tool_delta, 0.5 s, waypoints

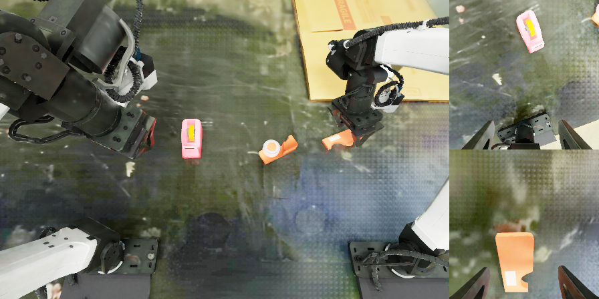R 325 549 326, 23 95 -21, 28 -27 -92, 72. L -163 366 211, 10 97 22, 90 0 -43, 68. Camera 595, 0 89 45, 100 0 0

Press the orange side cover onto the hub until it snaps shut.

R501492516503500500501 L500500500500500500501
